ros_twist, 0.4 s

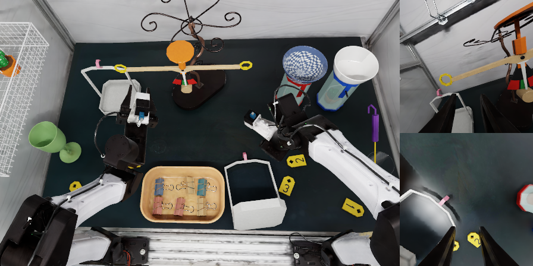R 305 -150 95, 26 19 -94, 80 -60 10, 38. L 393 211 252, 99 -2 16, 5 -92 -38, 38. Camera 9 0 876, 39 7 -92, 2 -100 -7

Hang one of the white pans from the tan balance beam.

right_twist: {linear: {x: -0.015, y: 0.022, z: -0.005}, angular: {x: -0.20, y: 0.29, z: 0.32}}
right_gripper: {position: 0.038}
left_twist: {linear: {x: 0.011, y: 0.137, z: -0.048}, angular: {x: 0.46, y: 0.07, z: 0.06}}
left_gripper: {position: 0.038}
